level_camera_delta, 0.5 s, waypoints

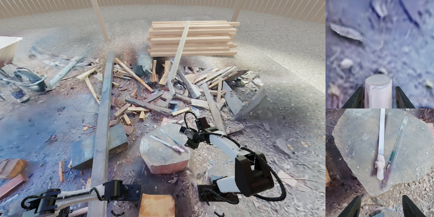R 151 778 383, -46 86 22, 45 1 89, 58. L -709 1136 2, -38 92 -11, -26 1 97, 45. Camera 1157, -1 75 66, 100 2 0

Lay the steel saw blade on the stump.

R500500500500500500501 L500458503500500501513
